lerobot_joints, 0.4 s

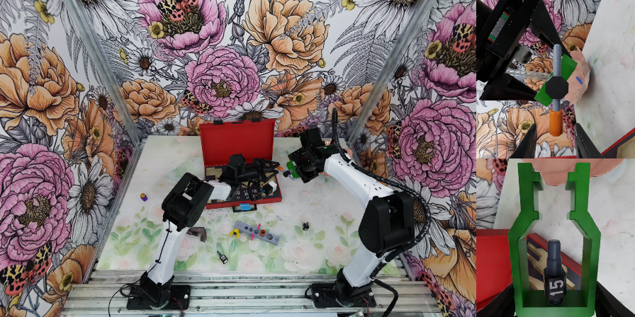R joints 16 100 85 -45 3 74, 423 -199 168, 49 8 -87, -74 -48 -46, 76. L joints -33 131 78 50 41 84, 429 -112 157, 26 -96 -4, -14 1 -99, 38. Camera -137 54 881, 65 -1 -76, -1 -100 1
{"right_j1.pos": 15.5, "right_j2.pos": 100.3, "right_j3.pos": 84.7, "right_j4.pos": -44.9, "right_j5.pos": 2.9, "right_j6.pos": 73.9, "right_grip.pos": 83, "left_j1.pos": -33.1, "left_j2.pos": 130.9, "left_j3.pos": 77.9, "left_j4.pos": 50.2, "left_j5.pos": 41.2, "left_j6.pos": 83.8, "left_grip.pos": 41}

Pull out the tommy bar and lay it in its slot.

{"right_j1.pos": 15.5, "right_j2.pos": 100.3, "right_j3.pos": 84.7, "right_j4.pos": -44.9, "right_j5.pos": 2.9, "right_j6.pos": 73.9, "right_grip.pos": 38, "left_j1.pos": -33.5, "left_j2.pos": 131.1, "left_j3.pos": 78.6, "left_j4.pos": 49.4, "left_j5.pos": 41.3, "left_j6.pos": 84.2, "left_grip.pos": 39}
